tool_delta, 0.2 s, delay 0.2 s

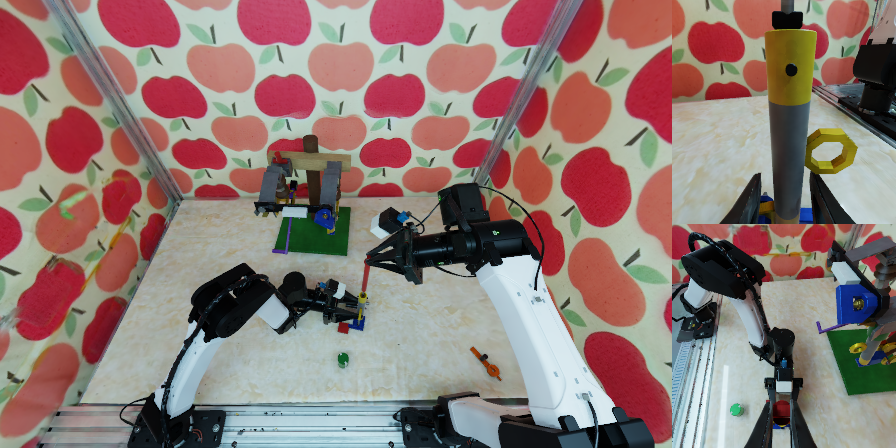R 73 466 305, -85 49 18, 19 -3 98, 13. L 56 730 316, 98 0 -19, -19 2 -98, 37. Camera 798, 0 76 65, 100 0 0

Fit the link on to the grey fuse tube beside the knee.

R488500508501499501487 L500500500500500500499
